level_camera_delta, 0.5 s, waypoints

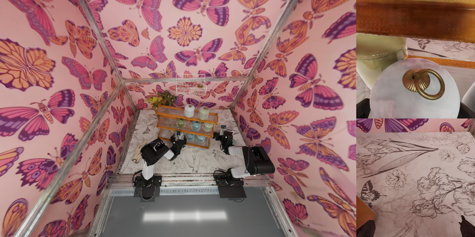R 375 813 493, 6 44 90, 100 -2 -6, 94. L 0 828 465, 10 30 95, 99 1 -11, 94. Camera 893, -1 77 63, 100 1 0

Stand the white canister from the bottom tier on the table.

L504499511501503500464
